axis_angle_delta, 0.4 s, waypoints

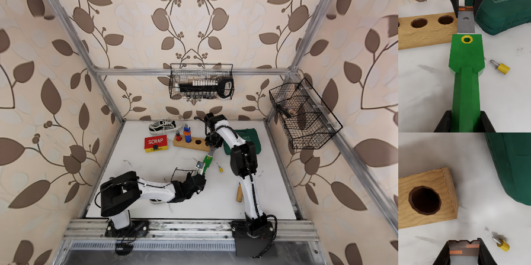R 432 -134 92, 5 0 -100, -41 -91 -2, 29. L 257 -56 82, 75 -36 -55, -43 -90 1, 28. Camera -123 -57 912, 63 1 -77, 1 -100 -1

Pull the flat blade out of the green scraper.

right position: 1.1 -0.5 -0.1; rotation: -0.91 0.18 -0.38 0.5; gripper: 0.0
left position: 0.0 0.0 -0.1; rotation: 0.95 0.17 0.25 0.2; gripper: 0.0
